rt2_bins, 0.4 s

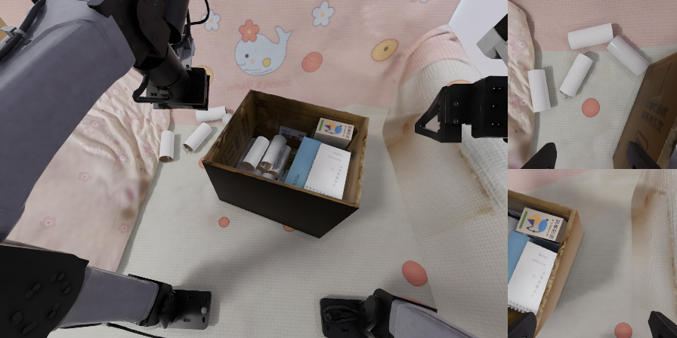R 270 -266 327, 49 0 -87, 0 -100 0, 92. L 392 179 245, 46 5 -89, 3 -100 -4, 57. Camera 50 19 565, 49 4 -87, 5 -100 -1

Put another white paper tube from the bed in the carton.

0 128 128 128 128 128 128 0 136 199 64 125 131 146 95
